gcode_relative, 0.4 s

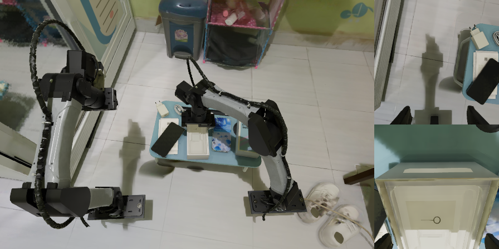R 303 -15 278, -1 0 -100, -4 -100 0, 93. L 293 299 489, 44 0 -90, 1 -100 1, 57. Camera -115 42 1061, 48 -1 -87, -3 -100 0

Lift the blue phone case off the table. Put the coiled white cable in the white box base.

T1 G91 G1 X3.6 Y-14.9 Z22.8 A-0.4 B0.2 C-0.7 S93.2
T2 G91 G1 X18.7 Y-35.1 Z-25.5 A-0.2 B2.1 C3.1 S56.2
